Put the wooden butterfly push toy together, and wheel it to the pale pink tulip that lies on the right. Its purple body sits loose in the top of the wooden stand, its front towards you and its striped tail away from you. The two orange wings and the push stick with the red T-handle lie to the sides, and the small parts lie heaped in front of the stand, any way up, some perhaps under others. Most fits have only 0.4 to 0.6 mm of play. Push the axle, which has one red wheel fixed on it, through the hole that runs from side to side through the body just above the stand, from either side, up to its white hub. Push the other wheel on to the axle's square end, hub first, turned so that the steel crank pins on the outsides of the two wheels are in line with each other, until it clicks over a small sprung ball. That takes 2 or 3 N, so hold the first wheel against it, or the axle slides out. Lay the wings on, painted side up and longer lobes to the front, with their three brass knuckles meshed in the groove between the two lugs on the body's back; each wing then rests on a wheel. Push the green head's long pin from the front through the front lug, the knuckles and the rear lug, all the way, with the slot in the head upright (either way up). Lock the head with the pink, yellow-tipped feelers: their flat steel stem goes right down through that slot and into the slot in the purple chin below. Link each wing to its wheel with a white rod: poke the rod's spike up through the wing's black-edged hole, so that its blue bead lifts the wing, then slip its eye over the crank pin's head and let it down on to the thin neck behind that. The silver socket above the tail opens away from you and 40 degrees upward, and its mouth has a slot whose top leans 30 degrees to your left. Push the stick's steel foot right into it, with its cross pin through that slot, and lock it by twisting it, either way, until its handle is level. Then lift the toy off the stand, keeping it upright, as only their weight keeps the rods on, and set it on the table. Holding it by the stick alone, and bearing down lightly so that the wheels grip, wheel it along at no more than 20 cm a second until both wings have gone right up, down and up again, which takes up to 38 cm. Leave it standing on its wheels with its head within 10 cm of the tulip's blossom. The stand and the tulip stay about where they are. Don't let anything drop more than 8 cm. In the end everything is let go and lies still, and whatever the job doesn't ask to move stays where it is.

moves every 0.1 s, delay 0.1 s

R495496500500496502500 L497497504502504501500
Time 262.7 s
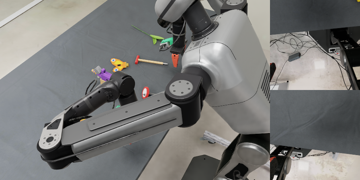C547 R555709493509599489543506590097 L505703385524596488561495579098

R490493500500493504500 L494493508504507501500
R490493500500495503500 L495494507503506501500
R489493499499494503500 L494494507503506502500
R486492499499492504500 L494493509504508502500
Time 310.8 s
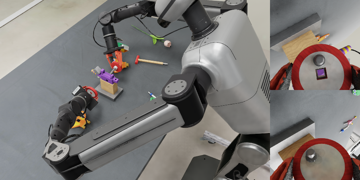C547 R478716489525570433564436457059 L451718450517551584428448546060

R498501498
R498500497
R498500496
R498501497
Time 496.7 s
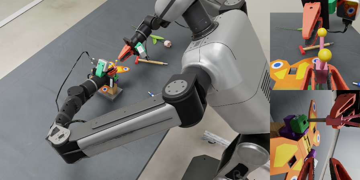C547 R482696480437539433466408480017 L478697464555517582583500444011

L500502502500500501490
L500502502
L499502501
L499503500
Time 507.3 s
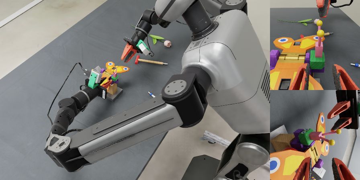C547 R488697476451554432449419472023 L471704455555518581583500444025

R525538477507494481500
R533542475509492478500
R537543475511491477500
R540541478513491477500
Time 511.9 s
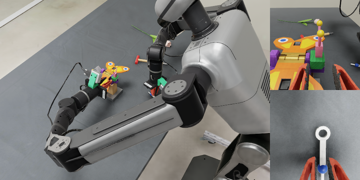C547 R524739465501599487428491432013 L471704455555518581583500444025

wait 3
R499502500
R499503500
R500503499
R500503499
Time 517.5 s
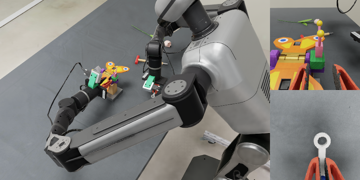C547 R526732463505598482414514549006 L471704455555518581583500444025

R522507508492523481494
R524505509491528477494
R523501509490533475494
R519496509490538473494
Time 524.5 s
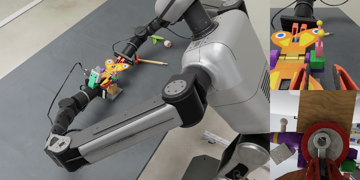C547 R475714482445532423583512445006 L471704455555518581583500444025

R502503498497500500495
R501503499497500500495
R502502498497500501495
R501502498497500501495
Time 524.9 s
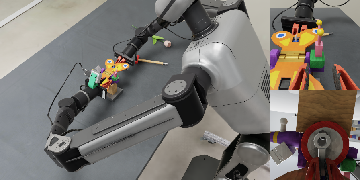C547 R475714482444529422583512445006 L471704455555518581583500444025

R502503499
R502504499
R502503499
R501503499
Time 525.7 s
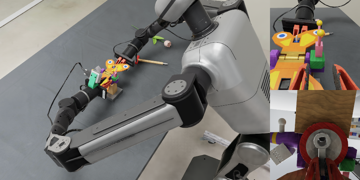C547 R476714482444527422582511445006 L471704455555518581583500444025

hold
R500501499499499500495
R500501499498499500495
R500501499497500500495
R500501498497500500495
R500501498497499500495
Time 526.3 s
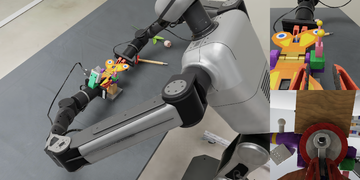C547 R476715482444525421583510445006 L471704455555518581583500444025

hold
R499500499497499500495
hold
R499500499498500501494
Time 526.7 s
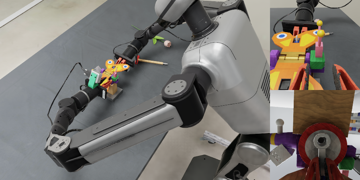C547 R476715482445523420583508445006 L471704455555518581583500444025

hold
R500500498498500501495
R500500499497499502495
R500500499497499502495
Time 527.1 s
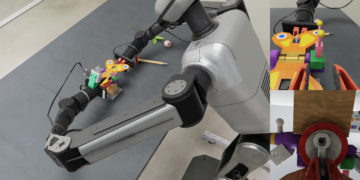C547 R476715481445520419583508445006 L471704455555518581583500444025

hold
hold
R499500499498500502495
R500500499497500502495
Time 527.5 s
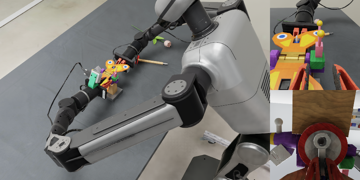C547 R475715481445517418583508445006 L471704455555518581583500444025

hold
R500500499498500501495
hold
R500500499498500502495
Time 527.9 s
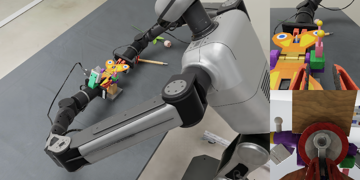C547 R475715481444515418583507445006 L471704455555518581583500444025

hold
R500500500498499501495
R500500500498499501495
hold
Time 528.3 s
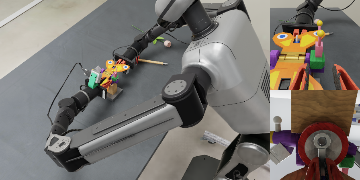C547 R475715481445513417584508446006 L471704455555518581583500444025

hold
hold
hold
R500500500499500501495
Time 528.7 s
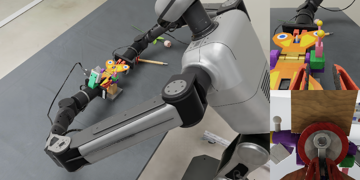C547 R475715481445512417583508445006 L471704455555518581583500444025

R500500500498500501495
R500500500498500501495
R499500499
R499499499498500502495
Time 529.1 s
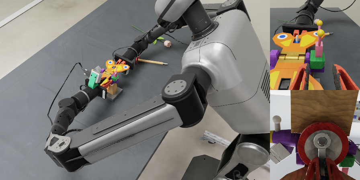C547 R475715481445510417583508445006 L471704455555518581583500444025

R499499499498500502495
R500500499498500502495
R500500500498500502495
hold
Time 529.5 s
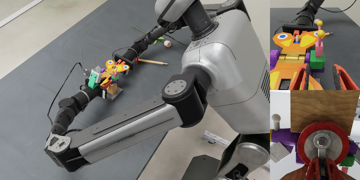C547 R475715481445507417583509445006 L471704455555518581583500444025

R499500500498501501495
R499500500498501502495
R500500499497500502495
R500500499497500502495
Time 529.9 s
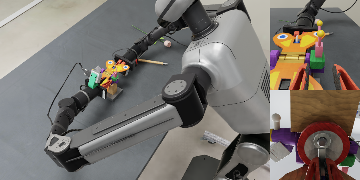C547 R475715481444504417583509445006 L471704455555518581583500444025

hold
R499501500498500501495
hold
hold
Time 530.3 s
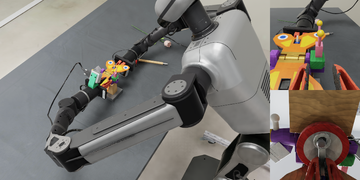C547 R475715480444502417583508445006 L471704455555518581583500444025

hold
hold
hold
hold
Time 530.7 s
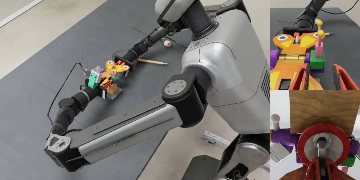C547 R475715481444501417583509445006 L471704455555518581583500444025

hold
R500500500
R500500500500500500514
R500500500500500500514
R500500500500500500510
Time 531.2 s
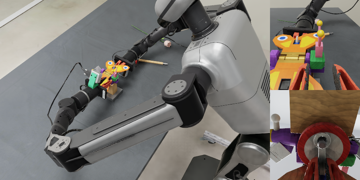C547 R475715481444501417583508445018 L471704455555518581583500444025

hold
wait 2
R503500505
R505500508
R507501511
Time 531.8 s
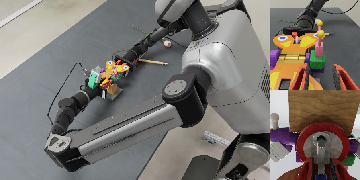C547 R475715480445500416583508445018 L471704455555518581583500444025

R507502512
R506502512
R506502511
R506502510
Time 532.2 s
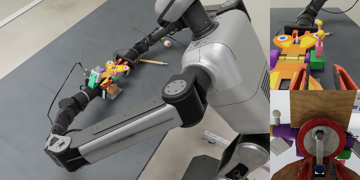C547 R477714483445500416583509445018 L471704455555518581583500444025

R505502509
R504502508
R504502507
R504502507
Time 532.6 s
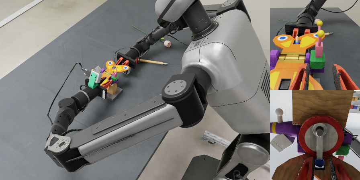C547 R478714485445500416583509445018 L471704455555518581583500444025

R504502508
R504503508
R504503507
R504502506
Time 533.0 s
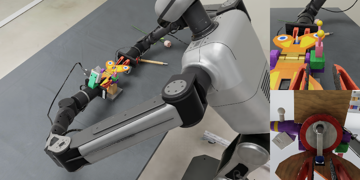C547 R479714487445500416583509445018 L471704455555518581583500444025

R503502505
R503502505
R503502505
R503502505
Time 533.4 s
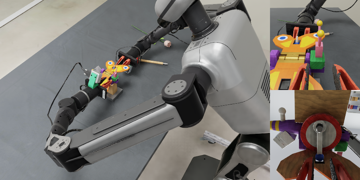C547 R480714487445500416583509445018 L471704455555518581583500444025

R503502505
R504502505
R504502505
R504502505
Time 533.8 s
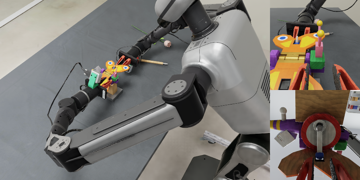C547 R480715489445500417583509445018 L471704455555518581583500444025

R503502505
R503502505
R503502505
R502502504
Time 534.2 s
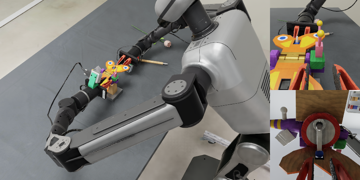C547 R481714489445500417583509445018 L471704455555518581583500444025

R502502503
R502502503
R502502502
R501501502
hold
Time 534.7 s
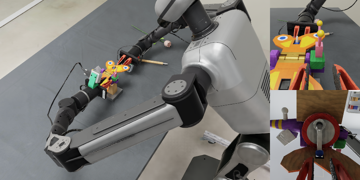C547 R481715490445500417583508445018 L471704455555518581583500444025

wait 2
L502500499
L509500497500504502500
L518501494501508503500
L528502491502512505500
L536503487502515507500
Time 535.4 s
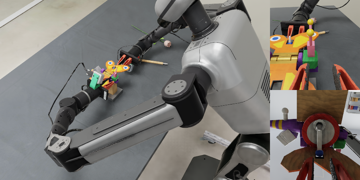C547 R481715490445500417583509445018 L475705453560520578579503439025

L543505483502519508500
L547507478502521509500
L549510474502523511500
L548513469502525513500
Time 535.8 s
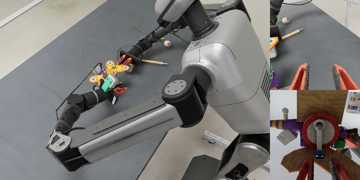C547 R481715490445500417583509445018 L490707445575527561559514421025

L545516466503526515500
L540518463503527516500
L534521462502527517500
L526523463502526519500
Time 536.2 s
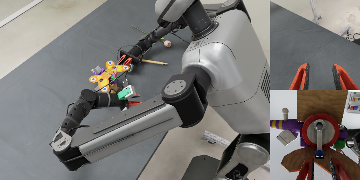C547 R481715490445500417583509445018 L508716430584547528517527405025

L519524465503525520500
L512524468504524521500
L504523473504522523500
L498521479504520523500
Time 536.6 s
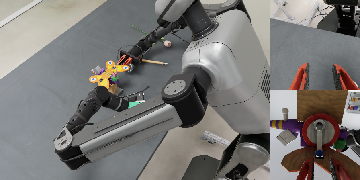C547 R481715490445500417583509445018 L511724418573568507481529406025

L493518485505518523500
L489515490506515522500
L486510495507513522500
L484507500507510521500
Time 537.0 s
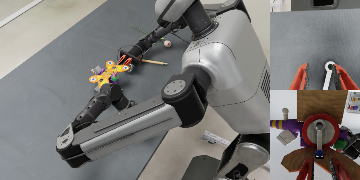C547 R481715490445500417583509445018 L507732412547588498451524416025

L485503504507508519500
L487500505507507517500
L488498506507506515500
L490497507507504512500
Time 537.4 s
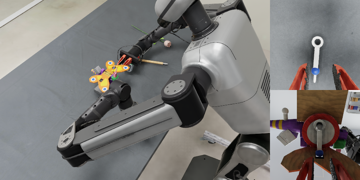C547 R481715490445500417583509445018 L499733413521598503437516424025

L492496506505502509500
L495497504504501507500
L497498503502501504500
hold
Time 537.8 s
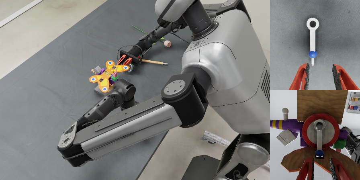C547 R481715490445500417583509445018 L495732416508599509433512427025

hold
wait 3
L503503500501500499500
L505506499501500498500
L506508498501500497500
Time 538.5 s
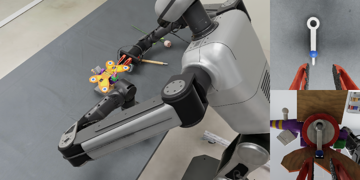C547 R481715490445500417583509445018 L497732416509599509433513427025

L505507499500500496500
L503506499500500497500
L503506499500500497500
L504506498
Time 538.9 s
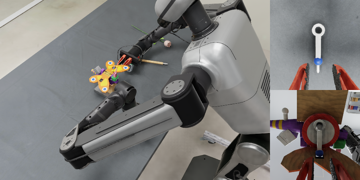C547 R481715490445500417583509445018 L499734416513599510433517428025

L503506498500499498500
L503505499
L501505499
L501504500500500499500
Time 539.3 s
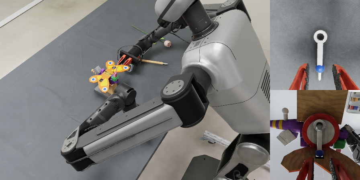C547 R481715490445500417583509445018 L500736416515598510433518428025

L501504500
L501504500
L502503500501499499500
L502503501
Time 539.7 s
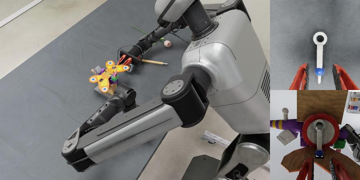C547 R481715490445500417583509445018 L500737416516598510433518428025

L501503500500500499500
L502503499
L501503500
L502503500
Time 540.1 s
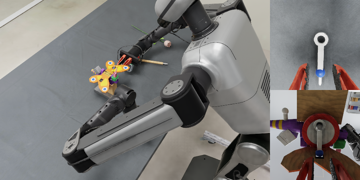C547 R481715490445500417583509445018 L500738416516598510434518428025

L502503500500500498500
L502504500
L501504499
L502503499
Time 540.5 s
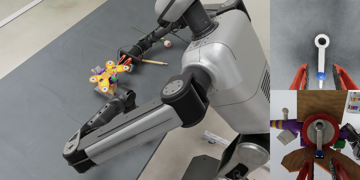C547 R481715490445500417583509445018 L501739416517598510434519428025

L501502500
hold
hold
hold
hold
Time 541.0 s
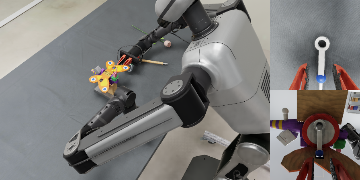C547 R481715490445500417583509445018 L501739416518598510434520428025

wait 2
L500501500
L500502500
L500503500
L500503500
L500503500501500500500
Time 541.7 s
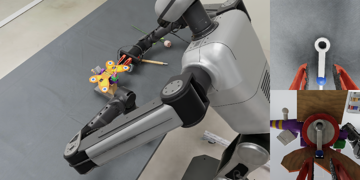C547 R481715490445500417583509445018 L501740416518598510434520428025

L500503499
L500502499
L499502499
L499502499
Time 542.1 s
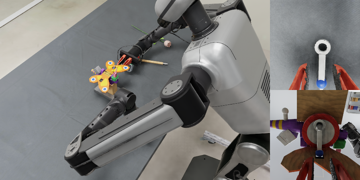C547 R481715490445500417583509445018 L501741416518598511434520428025

L499502499
L499502499
L499503499
L500503499
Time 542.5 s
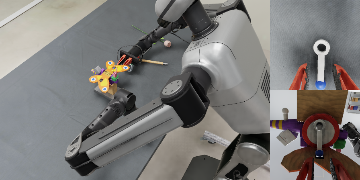C547 R481715490445500417583509445018 L501742416518598511434521428025

L499503499
L499502500500499499475
L499502500500499499475
L500501499500500500487
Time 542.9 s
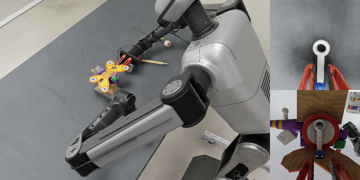C547 R481715490445500417583509445018 L501743416519598512434521428007

L500500499500500500494
L500500498500500500494
L500500498500500500494
hold
hold
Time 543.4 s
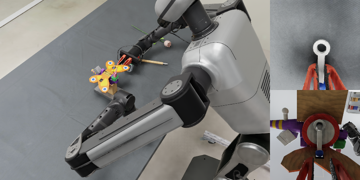C547 R481715490445500417583509445018 L501743416519597512434522428007

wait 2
L500495500
L500488500
L499484500
L498485502
L499485501
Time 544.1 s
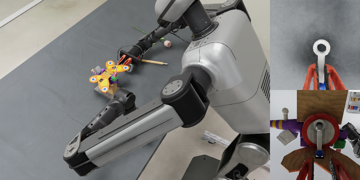C547 R481715490445500417583509445018 L501739415519597512434521428007

L499484501
L499482502
L498487502
L499493501496478498494
